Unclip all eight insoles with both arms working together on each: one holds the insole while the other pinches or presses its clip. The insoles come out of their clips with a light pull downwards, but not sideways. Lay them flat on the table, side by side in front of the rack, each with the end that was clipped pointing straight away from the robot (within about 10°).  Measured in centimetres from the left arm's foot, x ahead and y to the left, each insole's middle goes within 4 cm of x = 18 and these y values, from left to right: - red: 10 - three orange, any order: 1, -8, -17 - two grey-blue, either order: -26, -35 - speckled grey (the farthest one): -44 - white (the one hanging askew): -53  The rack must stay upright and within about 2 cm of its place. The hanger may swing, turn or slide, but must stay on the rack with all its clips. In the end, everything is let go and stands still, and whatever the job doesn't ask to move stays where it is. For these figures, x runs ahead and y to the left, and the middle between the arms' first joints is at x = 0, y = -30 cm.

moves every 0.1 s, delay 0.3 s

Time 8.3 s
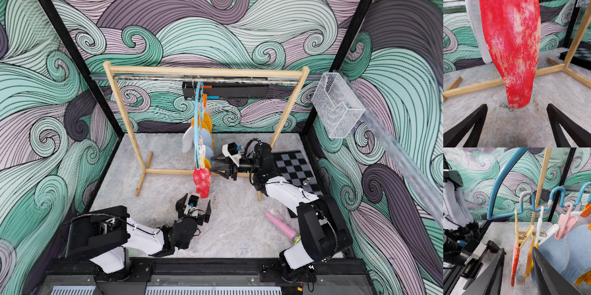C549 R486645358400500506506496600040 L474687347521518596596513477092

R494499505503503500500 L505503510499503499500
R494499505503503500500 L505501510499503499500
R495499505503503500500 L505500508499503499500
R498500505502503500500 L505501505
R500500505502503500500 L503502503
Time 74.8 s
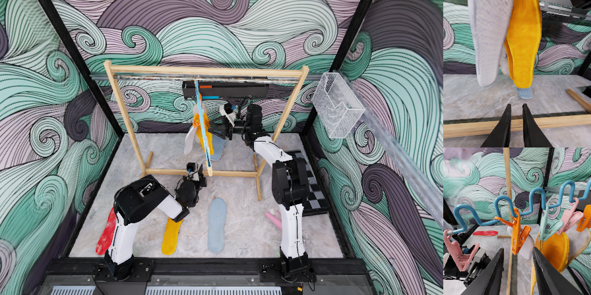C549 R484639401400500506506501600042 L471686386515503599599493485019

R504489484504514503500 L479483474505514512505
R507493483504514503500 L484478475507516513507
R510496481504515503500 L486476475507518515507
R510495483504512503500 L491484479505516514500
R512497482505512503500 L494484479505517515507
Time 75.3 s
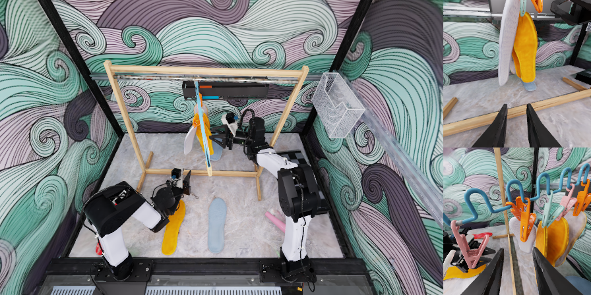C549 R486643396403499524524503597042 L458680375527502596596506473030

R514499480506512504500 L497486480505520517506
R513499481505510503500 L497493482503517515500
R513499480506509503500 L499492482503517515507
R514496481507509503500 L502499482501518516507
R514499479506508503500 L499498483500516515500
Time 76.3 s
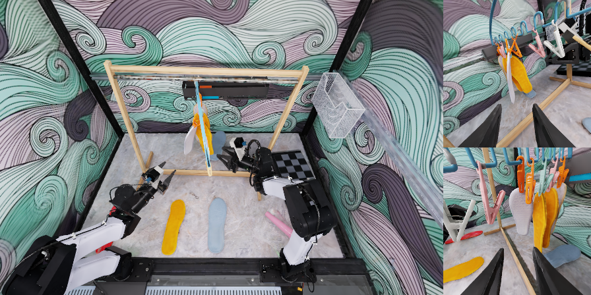C549 R496658383413498549549505587042 L448657363557494582578537449049

R505490489505503502500 L502494495501508505500
R504491489505502502500 L502496495501507505500
R504492489505502502500 L502497496501507505500
R504491490504502502500 L501495496501506504500
R503490490504501502500 L501495496501506504500
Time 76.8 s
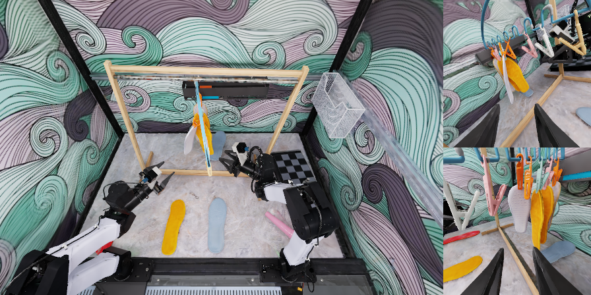C549 R498661380415497553553504585042 L446655361563496577571542444052

R502488492504501502500 L502497497501504503500
R501486493505500502500 L503500498500503502500
R500487494504500501500 L503502500
R499487494504499501500 L502501501
R500488494503499501500
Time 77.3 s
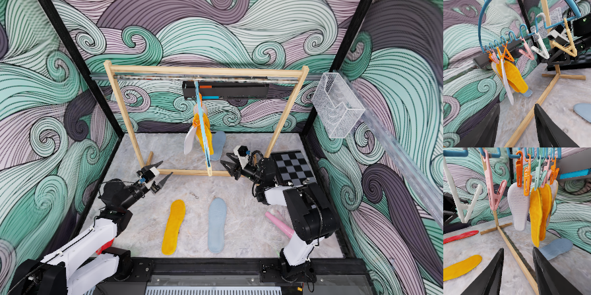C549 R499662379417497555555504584042 L446653360567497574567545442052

R499488494503499501500 L502499501
R499488494503499501500
R499488494503499501500 L501499501
R499488494503499501500 L501499501
R499488494503499501500 L501498501
R500490495 L501498501
R500496496 L501498501
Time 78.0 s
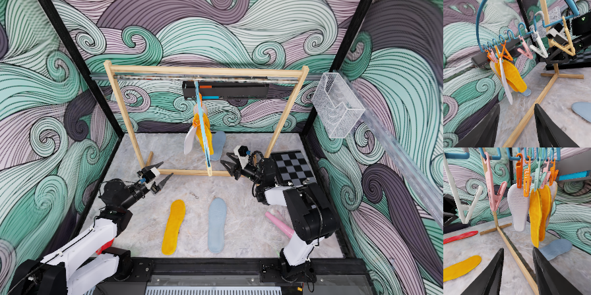C549 R499662379417496555555503583042 L446653360567498574567545441052

R500501498 L501498501
R500502498 L501498501
R499502499 L501498501
R499502499
R499502499
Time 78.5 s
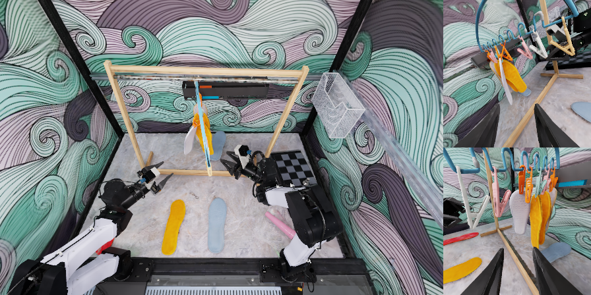C549 R500659378417494555555502584042 L446653360568498574566545440052

R499502499
R500502499
R500501499
hold
L500502501
L500502501
hold
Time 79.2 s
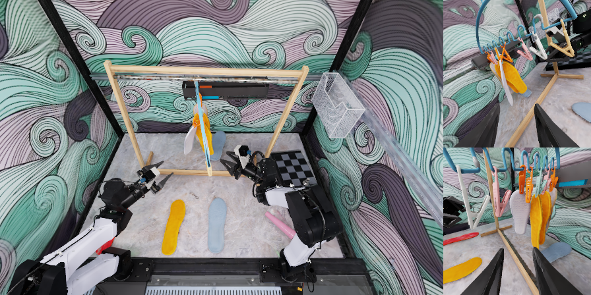C549 R499659378416494555555502584042 L446652360568497573566546440052

hold
hold
R494515500499502499513
R489529502497505498513
R487536503497506498507
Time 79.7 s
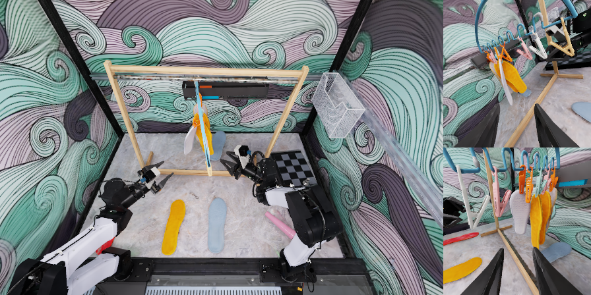C549 R499659378416494555555502584042 L447653360568498573566546440052

R488543508496509497513
R490542510498511497513
R492534510500511498507
R490531513501511498514 L506491511502499501500
R488527516503511499513 L512482521502498503500
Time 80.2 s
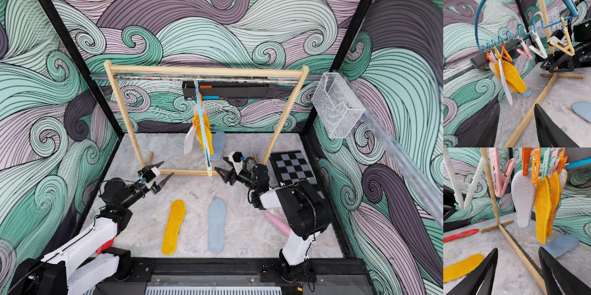C549 R494670376418499557557506582063 L447653360568498573566546440052

R488522517504510499507 L515477525503497503500
R483514523506508500500 L516477527502496504500
R480505528509507502500 L515480528501495505500
R480501528510506502500 L513486528499494505500
R477501529510505502500 L513486529499494505500
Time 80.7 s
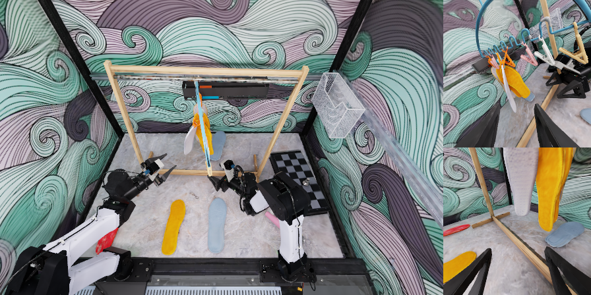C549 R487686379423504564564508577080 L451645367568496573565550442052

R475500531510504503500 L514487530499494506500
R475497531510504503500 L513488528499494506500
R476496529509504502500 L514488528499494506500
R478495526508503502500 L513490526499494505500
R480495525507503501500 L513492525499495505500
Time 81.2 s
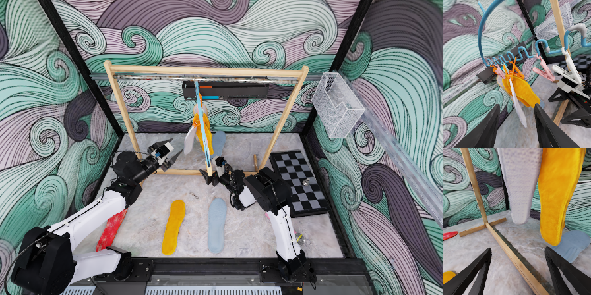C549 R478686388425495566566504575080 L457637377566497575564555446052

R486501519504503500500 L509497518498496504500
R489504516502503498500 L508502513497497503500
R490506515501503498500 L507504510497497502500
R489506515501502498500 L508505510498498502500
R490507514500502498500 L507505509498498501500
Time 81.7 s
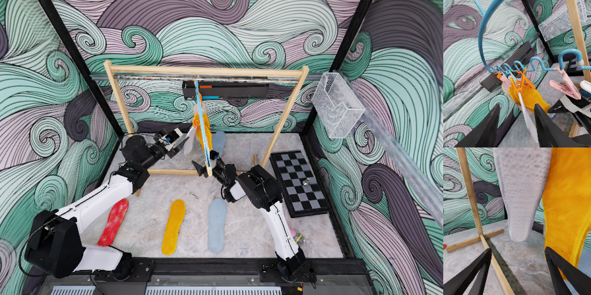C549 R469681396426485566566501575080 L462630387563499578563559450052

R492509512500502497500 L507504508
R493509511499502497500 L507503506
R493510511500502497500 L507502506
R492510511500502497500 L506502506
R493511510500503497500 L505501505
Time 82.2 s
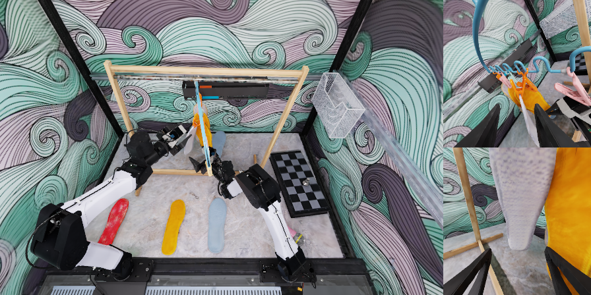C549 R466678400426482565566500575080 L464631390562500578563559450052

R495512509499503497500 L504502503
R497512507499502497500 L504502501
R498513507499502497500 L504503501
R498512507499502497500 L504503501
R498512507500502497500 L503502501
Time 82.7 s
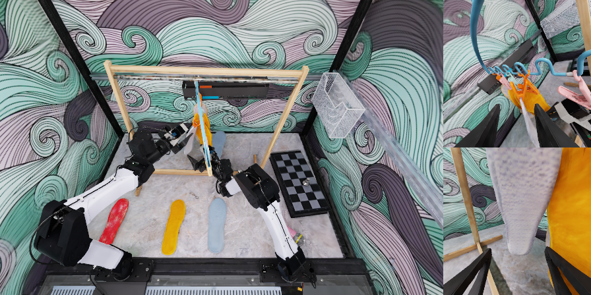C549 R464677401426482565566499575080 L465630392562500579563559450052

R498512507500502498500 L503503501
R498511506500502498500 L503503501
R499511506500502498500 L503503501
R499510506500502498500 L503503501
R499510506500502498500 L503503501
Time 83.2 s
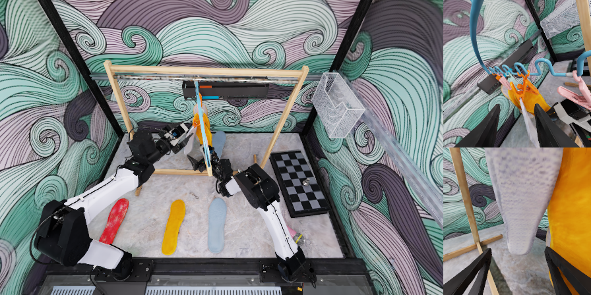C549 R464677401426482565566500575080 L465630392562500579563559450052

R499510506500502498500 L502502501
R499510506500502498500 L501502501
R499510506500502498500
R499509505500502498500
R500506503
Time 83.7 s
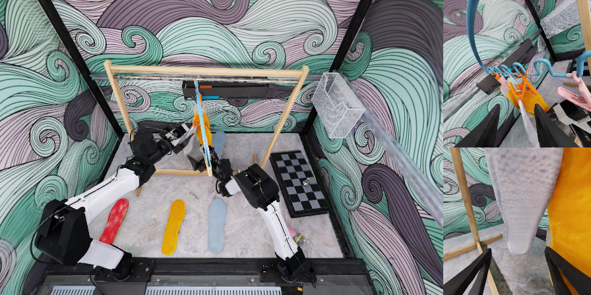C549 R464677402426482565567500575080 L466631392561501579563559450052

R500502502
hold
hold
L504501503498500499500
L507502507497500497500
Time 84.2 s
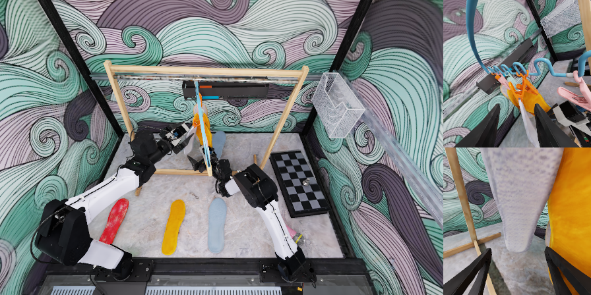C549 R464680403427484567568499574080 L466631392561501579563559450052

L509502510497500496500
L509503511497500496500
R495502505 L508500511498500497500
R491502510 L508497511
R487501514499499500500 L508495511
R486502514 L507497509
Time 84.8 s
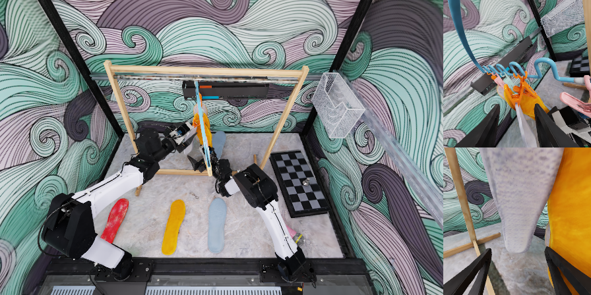C549 R464679403427483567568498573080 L469633395561503579564556448052

R487502512 L506499508
R489503509 L504499506
R490505506 L503499505
R492505505 L503498504
R493504506 L503499504
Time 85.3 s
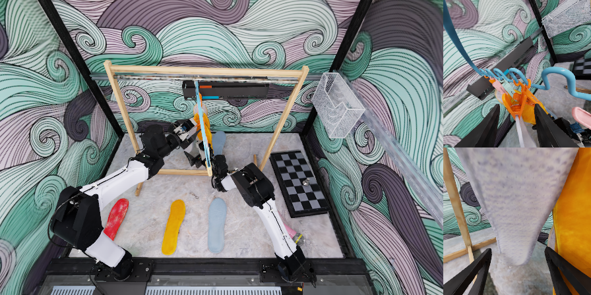C549 R459678409427482566568498574080 L472632399562503579564556448052

R493503506 L503499504
R493502506 L503500504
R495503504 L502500503
R497503502
R499504501
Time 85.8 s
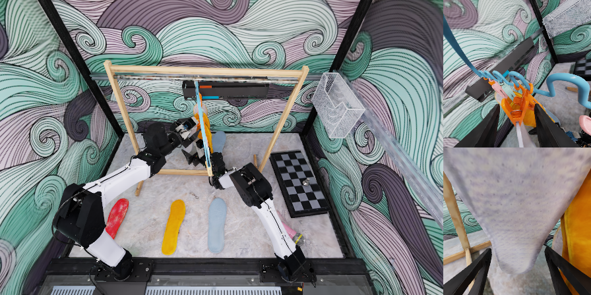C549 R456678411427483566567498574080 L473632401561502579565556448052

R499503500
R499502500
hold
hold
R499501500499500501495
